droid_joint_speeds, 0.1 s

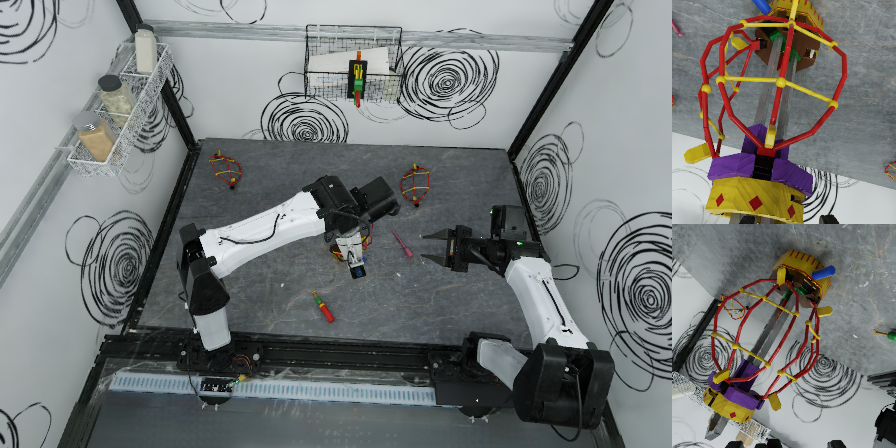R joints -4 59 41 -40 -52 93, 235 -185 190, 37 76 -53, -87 9 -48, 40. L joints -61 101 103 -76 -27 105, 248 18 245, 52 1 -86, -28 95 -16, 30. Camera -197 24 930, 55 1 -84, 4 -100 1

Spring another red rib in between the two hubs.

[0.00, 0.00, 0.00, 0.00, 0.00, 0.00, 0.56, 0.12, -0.09, 0.10, 0.03, -0.08, -0.15, 0.67]
